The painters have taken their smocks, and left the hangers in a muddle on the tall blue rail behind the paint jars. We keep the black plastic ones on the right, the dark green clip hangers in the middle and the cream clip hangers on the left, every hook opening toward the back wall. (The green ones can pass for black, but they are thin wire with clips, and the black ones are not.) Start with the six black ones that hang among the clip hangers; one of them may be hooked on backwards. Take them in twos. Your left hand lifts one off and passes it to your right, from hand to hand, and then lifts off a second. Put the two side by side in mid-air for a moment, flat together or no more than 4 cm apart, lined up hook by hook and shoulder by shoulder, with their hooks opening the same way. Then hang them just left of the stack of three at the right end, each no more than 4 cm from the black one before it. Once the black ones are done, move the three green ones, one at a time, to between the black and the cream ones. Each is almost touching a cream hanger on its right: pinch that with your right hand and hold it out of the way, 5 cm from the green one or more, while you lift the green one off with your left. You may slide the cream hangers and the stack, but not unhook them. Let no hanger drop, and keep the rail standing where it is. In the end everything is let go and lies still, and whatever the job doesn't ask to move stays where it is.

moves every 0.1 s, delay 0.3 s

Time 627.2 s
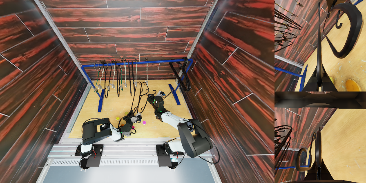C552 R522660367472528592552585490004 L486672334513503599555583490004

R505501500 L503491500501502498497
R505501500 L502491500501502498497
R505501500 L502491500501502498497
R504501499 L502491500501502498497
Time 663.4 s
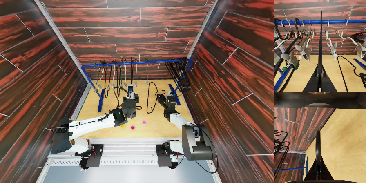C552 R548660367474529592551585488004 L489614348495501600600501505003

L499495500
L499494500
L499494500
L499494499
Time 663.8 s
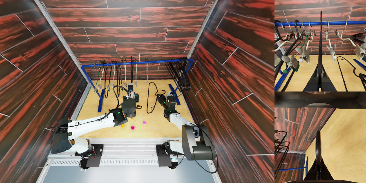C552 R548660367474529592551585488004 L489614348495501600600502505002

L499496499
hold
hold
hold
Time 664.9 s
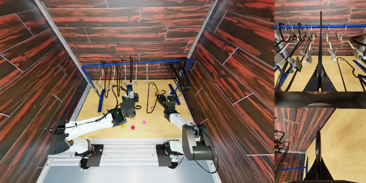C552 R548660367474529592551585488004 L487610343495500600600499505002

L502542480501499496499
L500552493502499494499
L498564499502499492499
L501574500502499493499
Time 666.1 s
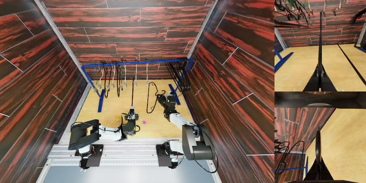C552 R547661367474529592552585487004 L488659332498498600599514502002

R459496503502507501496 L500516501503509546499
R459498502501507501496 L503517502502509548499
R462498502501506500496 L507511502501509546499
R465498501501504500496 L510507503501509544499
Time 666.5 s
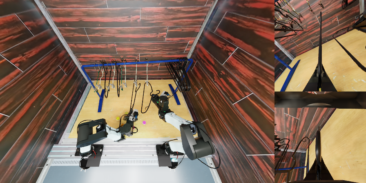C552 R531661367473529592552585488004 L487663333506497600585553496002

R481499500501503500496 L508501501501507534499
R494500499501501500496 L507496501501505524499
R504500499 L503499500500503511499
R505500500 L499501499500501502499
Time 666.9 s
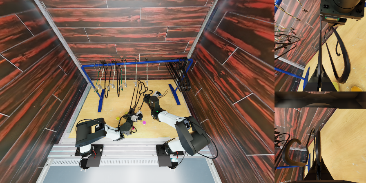C552 R516660367472529591553584489004 L489664334515500599556582492002

R503500499 L497502499
R503501499 L497503499
R503501499 L497503499
R503501499 L497503499
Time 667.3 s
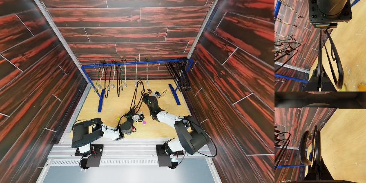C552 R516660367472529592553584490004 L491663334517501599548587491002

R503502499 L497503499
R503503499 L497503499
R503503498 L497503499
R503503498 L497503499
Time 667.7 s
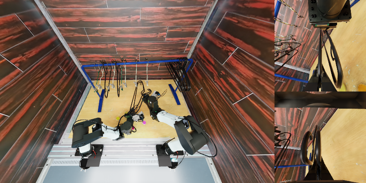C552 R516660367472528592552585490004 L491663334517501599548587491002

R502502499 L497503499
L498503500
L499502500
L499502500
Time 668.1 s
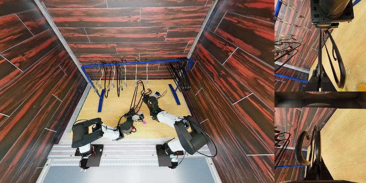C552 R517661367473529592553584489004 L490663334517501599550586491002

L499502500
L499502500
hold
hold
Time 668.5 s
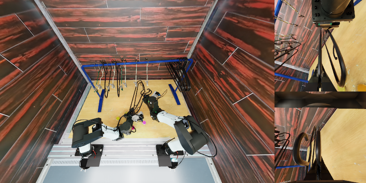C552 R517661367473529592553584489004 L490663334517501599550586491002

hold
R517506491496502488496
R533513483492504476496
R548506474491505465496
R554498470491504459496
R552491470490499458496
R549489472489494459496
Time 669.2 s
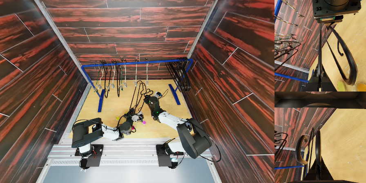C552 R524660364480533592563576486004 L490663334517501599550586491002

R542482484488489463496
R533471496488484468496
R525457507490481473496
R520450512492479477496
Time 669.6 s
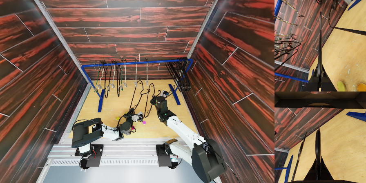C552 R542651357496541591585549482004 L490663334517501599550586491002

R518450514492479479496
R518454516490480480496
R519457515489480481496
R520457514489481481496
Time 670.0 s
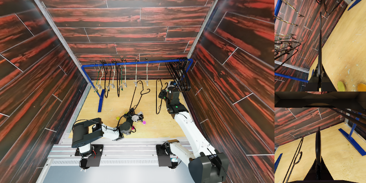C552 R553633361497542591595531489004 L490663334517501599550586491002

R520458513489482483496
R518459513490483484496
R514467512492487488496
R510476511495491492496
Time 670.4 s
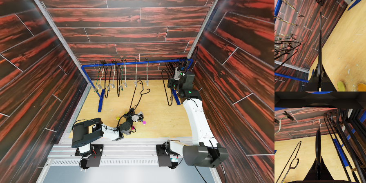C552 R566609370495545589600510500004 L490663334517501599550586491002

R501490506496494497496
R495497504498496500496
R493504502498496501496
R493505502498497502496
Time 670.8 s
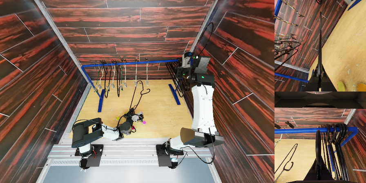C552 R572593376495545589600498506004 L490663334517501599550586491002

R494505502498497502496
R493505502498497502496
R494505502498497501496
R494505502498497501496
R495505502498497501496
R495504502498497501496
R496504502
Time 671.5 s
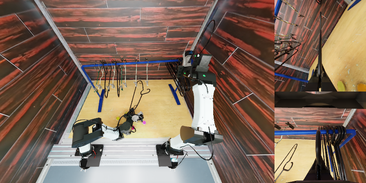C552 R572593376495545589600498506004 L490663334517501599550586491002

R498501502
hold
R499496500
R499497499
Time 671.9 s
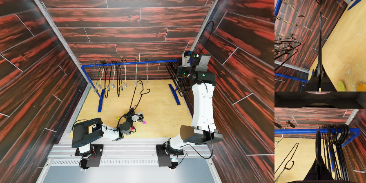C552 R571595376492547588600500508004 L490663334517501599550586491002

hold
hold
hold
R505497512503501500496
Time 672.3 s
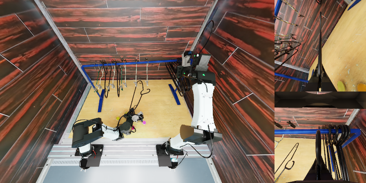C552 R571595376492546588600500509004 L490663334517501599550586491002

R511494525505501500496
R509498534504502500496
R506503537501502501496
R502505535
R501501533501502500496
R502507520499502499496
R505516509497503498496
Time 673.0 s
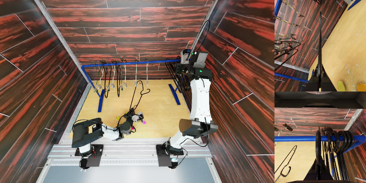C552 R572595386492545589600499510004 L490663334517501599550586491002

R507524501494503499496
R507530499492503499496
R505517498496502500496
R504504498
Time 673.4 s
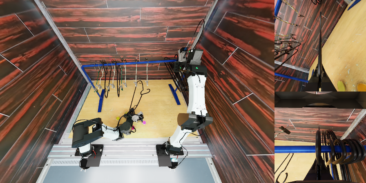C552 R572598392491546588599499510004 L490663334517501599550586491002

R505503495499502500514
R505503492498502500513
R503499479497502501511
R501492466497501502500
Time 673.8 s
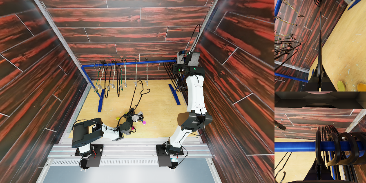C552 R572603393492550586600499510005 L490663334517501599550586491002

R493483451500503505529
R485475441504505507529
R476482433504507511516
R469489433504509514500
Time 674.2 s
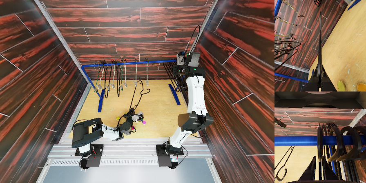C552 R571603387491553585599500510029 L490663334517501599550586491002

R465500435503510516500
R467506438501511517500
R469510447503513519500
R469510454506514521500
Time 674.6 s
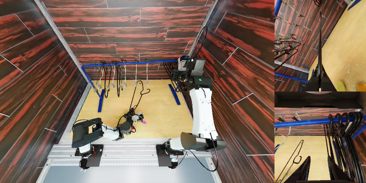C552 R562599367489550586599509508045 L490663334517501599550586491002

R466518471510513524500
R464522486513512527500
R464532507513510527500
R463538521512509527500
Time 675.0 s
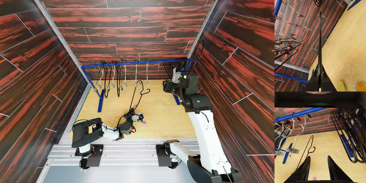C552 R544604345482545587596527506045 L490663334517501599550586491002

R465540527512509527500
R466538526513508527500
R468534523514508527500
R470533521513507526500
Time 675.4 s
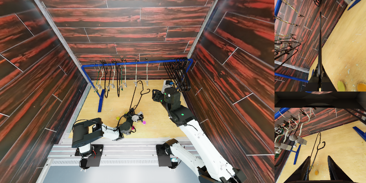C552 R529624346475538589589546505045 L490663334517501599550586491002

R477532516509506520500
R483531512506505514500
R495516507503505508500
R503506503502504503500
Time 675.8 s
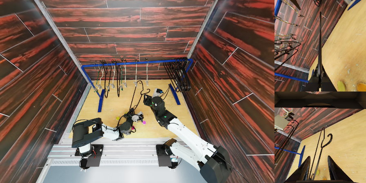C552 R516644350470531590580560505045 L490663334517501599550586491002

R508498502502504501500
R508498501502504501500
R508498501501504501500
R508498501501504501500
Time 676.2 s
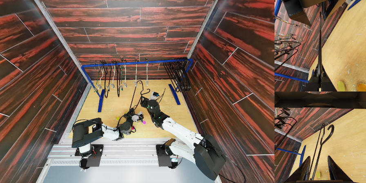C552 R513649351470530590577563505045 L490663334517501599550586491002

R508498501501504501500
R508498501501504501500
R507498501501503501500
R506499500
R504500500
R503501500
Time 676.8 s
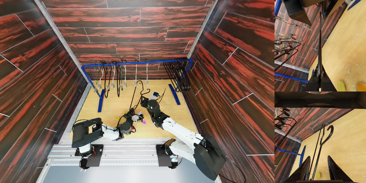C552 R514649352471530591578563504045 L490663334517501599550586491002

hold
hold
hold
R500499509499505512500
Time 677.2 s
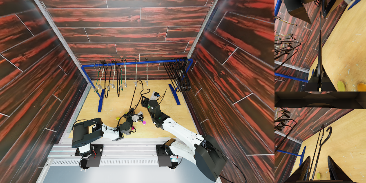C552 R515648351472529592577564504045 L490663334517501599550586491002

R500496517499510524500
R499502523497512530500
R497508525495512531500
R493508529495509527500
R489505532497506522500
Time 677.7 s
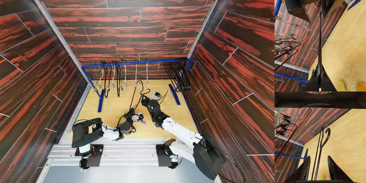C552 R516649355474526593567575497045 L490663334517501599550586491002

R487501535499503513500
R485501535501499504500
R488500522501498500500
R491502510500498499500
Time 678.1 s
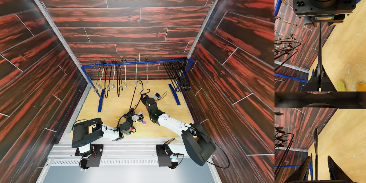C552 R515655363479528594550586486045 L490663334517501599550586491002

R493500502500497499460
R493499502500497499460
R493499502500498499474
R494501501499498498500
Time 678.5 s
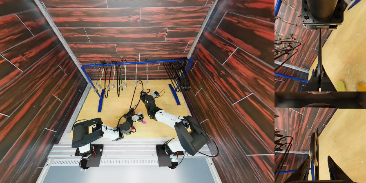C552 R514656368479528594549586485025 L490663334517501599550586491002

R494501501499498498500
R495501502
R495501502
R496501502
R496502501
R497502500
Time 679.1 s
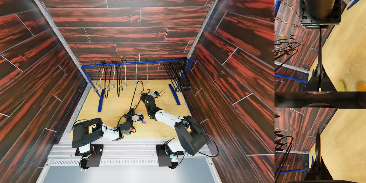C552 R513656368479527594549586486003 L490663334517501599549587490002

R498503500
R499503500 L502500499
R500503500 L502500499
R500503499
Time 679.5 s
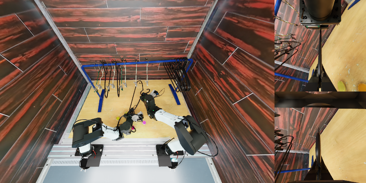C552 R512655368478527594549586486003 L489663334516501599550586491002

R500503499
R501503499
R501503499
R500503499
R500503499
R500502499 L500498498500500499521
R501502499 L499497496500500499521
L492498483500497499516
R500497500 L484500470499494498500
R501494501 L479493456497492491505
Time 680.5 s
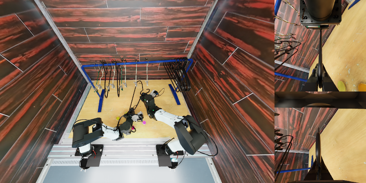C552 R512657368478529593550585485004 L489663334516501599550586491022

R503494501502500500497 L475481452496489483505
R510491496500497493497 L473459470496487469500
R518488491498494486497 L470450488497486461500
R530476484498492480497 L468451505498487460500
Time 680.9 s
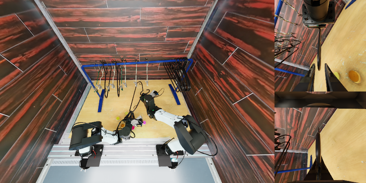C552 R512657368478530593551585485004 L487663322515502599554584490026

R540464480499491476497 L469453514499488460500
R545455478500490475497 L469456519499489461500
R545452478500489475497 L469457520499489462500
R544452479500489476497 L470459519499490464500
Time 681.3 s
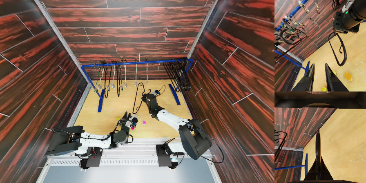C552 R520654365479537591565575485004 L480647320505500600584555496026

R542454478500488476497 L470462519499490466500
R541458482498487475497 L474468516499492474500
R540460487497487474497 L478473512500493480500
R537457495497487473497 L488485505499496491500
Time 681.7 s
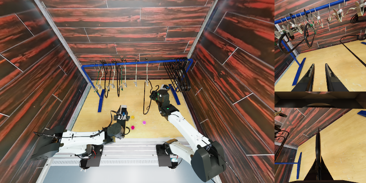C552 R534639361481538590579561491004 L472634325496499600598521504026

R535455501498487472497 L495494501499498499500
R532457512496487471497 L497498499
R530461518495488471497 L497497499
R527463522494489472497 L497497499
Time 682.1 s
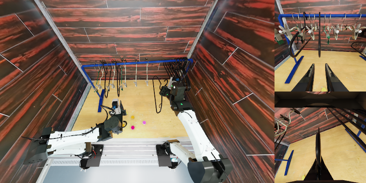C552 R550623360485542589592539497004 L467626329490500599599499510026

R525464523494491474497 L497497500
R519466519497493480497 L497497500
R514469516500496486497 L497497500
R507479506502498494497 L498497499
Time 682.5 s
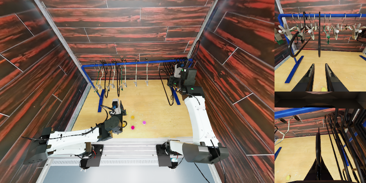C552 R562606371491548587599508505004 L467626329490500599599499510026

R503483501504500500497 L498496499
R502490498503501502497 L498495499
R502491498503501502497 L497496500
R502491498503501502497 L498498500
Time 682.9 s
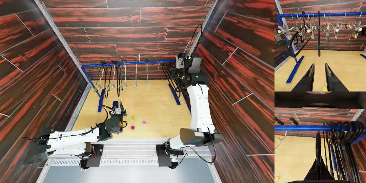C552 R564598376493548587600498510004 L467626329489501599599502511026

R503491498503501502497
R503491498503501502497
R502491498503501502497
R502491498503501501497
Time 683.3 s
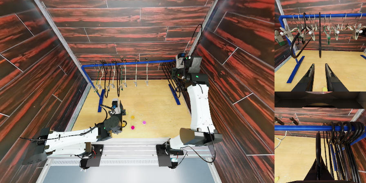C552 R564598376493548587600498510004 L466625329489501599599501511026

R500491498503500501497
R500491498
R500491498
R499492498
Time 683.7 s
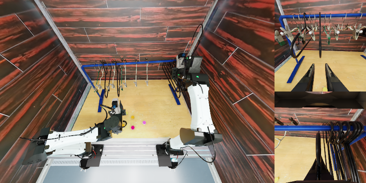C552 R565598376493548587600498509004 L466625329489501599599501511026

R499492498
R499494498
R499496499
hold
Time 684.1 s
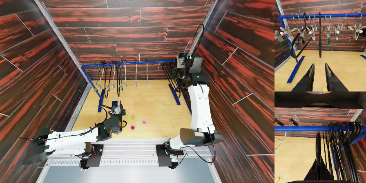C552 R565597376493547588600499509004 L466625329489501599599501511026

hold
hold
hold
hold
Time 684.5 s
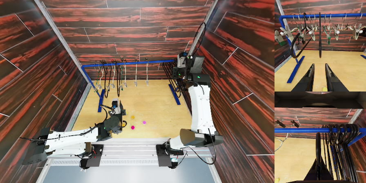C552 R565595375493545589600498509004 L466625329489500599599501511026

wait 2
R501502501
R501502501
hold
R505499511499500501497 L504501513500503500500
R510497522500500502497 L508503527499506500500
R508499532 L506501538499505500500
R504511537497502501497 L506498541500505499500
R499514539496501501497 L505497536500505499500
R499513536497501500497 L503498530500504499500
R499518524496501499497 L503498517500502499500
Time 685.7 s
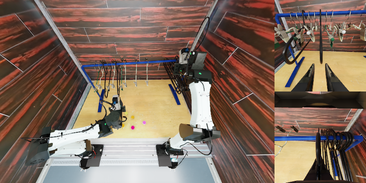C552 R567592383493543590600499509004 L465626339488501599599502512026

R500528511493501499497 L503497506
R501536504490501499497 L504497500500501499474
R501541502489501499497 L504497500500501499474
R501529501492501499497 L503497500500501498489
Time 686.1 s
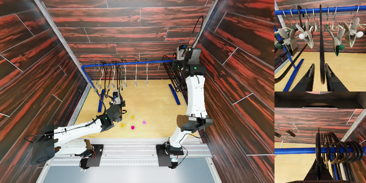C552 R567593391492542590600499509004 L464626345488501599599503512026

R500519500495501500497 L502497501
R500507497497501499514 L502495501
R501507494497500499513 L502492501
R502502480496500499511 L501485500499503501498
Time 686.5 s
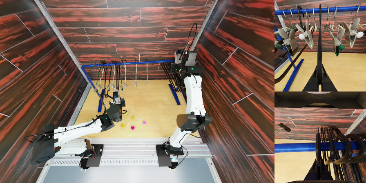C552 R567601392493549587600500508004 L463626345487502599599503512004

R502498466494500499500 L500478500498503503498
R502491457495500499500 L498467499499503501498
R502485453496500499500 L496459498500503499498
R501493470497500499500 L496470499501502497498
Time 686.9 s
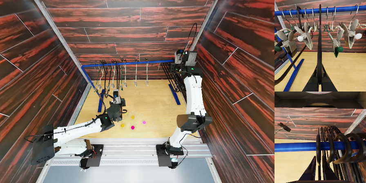C552 R567601391493549587600500508016 L464625346488502599599504512004

R500504488496500500500 L497484499502501497498
R500514499495499500500 L498497500
R500517502494499500500
R500517502494499500500
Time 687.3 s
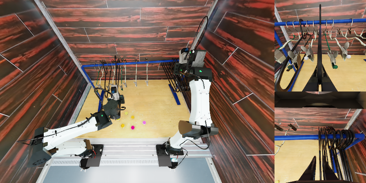C552 R567591379494546588600499507016 L464614345490502599599502510004

R501517502494500500500
R501517502494500500500
R501517502494500500500
R501516502495500500500
R501514502496500500500
R500511501497500499500
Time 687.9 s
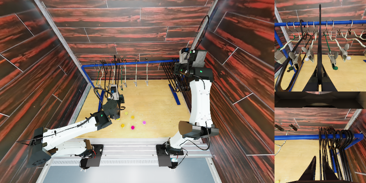C552 R567592379493547588600500508016 L464614345490501600600502510004

R500507501
R500503500
hold
hold
